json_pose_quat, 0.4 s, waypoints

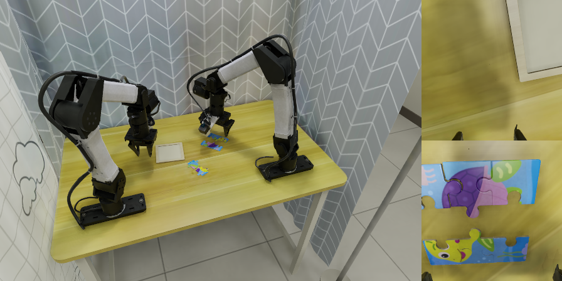R 267 -127 34, 5 1 -100, 74 67 4, 91. L 176 181 66, -2 1 -100, -37 -93 -1, 38. Camera -637 188 752, 74 -24 -63, -31 -95 0
{"right": {"position": [0.267, -0.127, 0.034], "rotation": [0.019, 0.407, 0.913, 0.013], "gripper": 0.091}, "left": {"position": [0.176, 0.181, 0.066], "rotation": [0.004, -0.982, 0.186, 0.009], "gripper": 0.038}}

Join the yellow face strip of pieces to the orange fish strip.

{"right": {"position": [0.259, -0.131, 0.024], "rotation": [0.007, 0.396, 0.918, 0.008], "gripper": 0.092}, "left": {"gripper": 0.037}}
